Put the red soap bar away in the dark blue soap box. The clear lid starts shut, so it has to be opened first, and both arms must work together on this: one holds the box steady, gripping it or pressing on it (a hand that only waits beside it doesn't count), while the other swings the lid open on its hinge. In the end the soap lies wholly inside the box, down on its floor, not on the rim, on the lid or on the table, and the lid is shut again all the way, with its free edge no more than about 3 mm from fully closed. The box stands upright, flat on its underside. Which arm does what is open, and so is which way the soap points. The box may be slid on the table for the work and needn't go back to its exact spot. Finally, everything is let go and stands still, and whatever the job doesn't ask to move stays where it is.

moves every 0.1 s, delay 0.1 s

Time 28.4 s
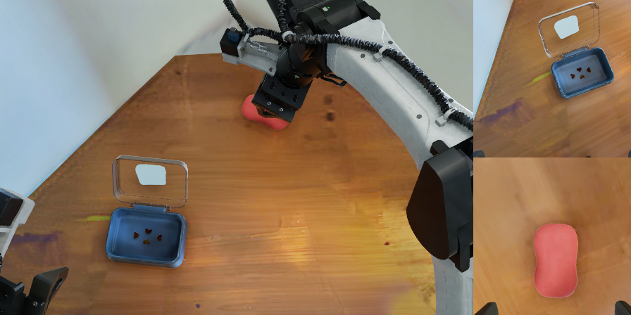C571 R514685343474596511539500592077 L439647272525582552590500456093

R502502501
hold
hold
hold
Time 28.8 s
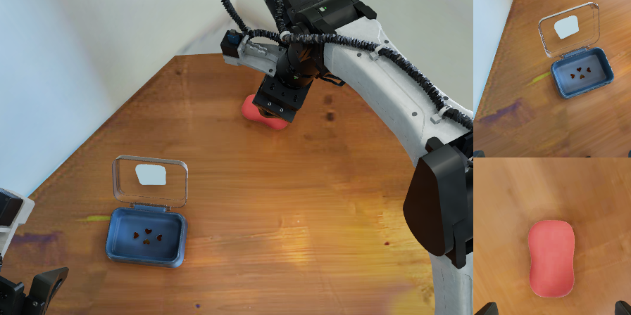C571 R514686343476596511539499592077 L439647272525582552590500456093

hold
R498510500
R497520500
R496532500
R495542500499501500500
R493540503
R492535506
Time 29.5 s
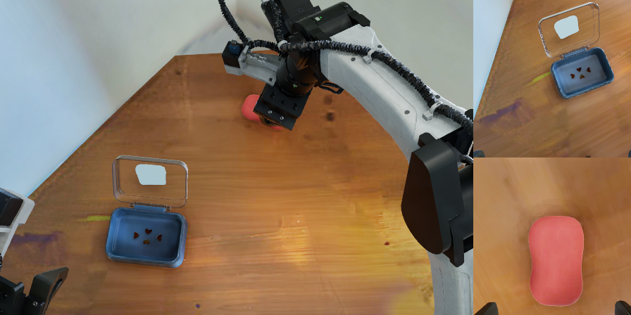C571 R515695342478597507539502592077 L439647272525582552590500456093

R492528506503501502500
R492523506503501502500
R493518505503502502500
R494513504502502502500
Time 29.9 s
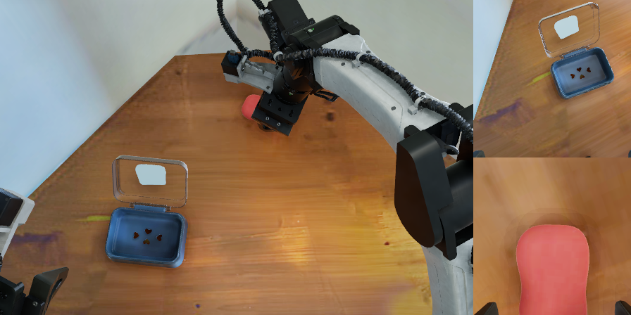C571 R514701343478597508539501592077 L439647272525582552590500456093

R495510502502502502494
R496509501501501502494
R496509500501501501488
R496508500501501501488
